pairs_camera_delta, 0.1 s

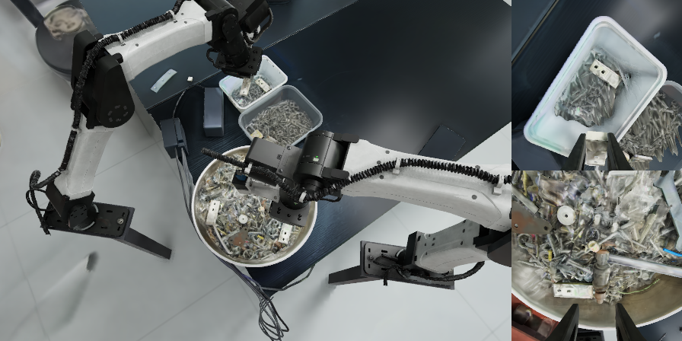R 60 75 644, -11 36 93, 29 -88 38, 34. L -22 -247 810, 21 18 96, 94 24 -26, 20. Camera 770, 0 -37 -93

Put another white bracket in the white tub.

R: position x=-7 y=-7 z=-1 rotation rx=+2.0 ry=-1.3 rz=+2.1 grip=+1 | L: position x=+2 y=-18 z=-8 rotation rx=+2.6 ry=+1.6 rz=-0.5 grip=-20
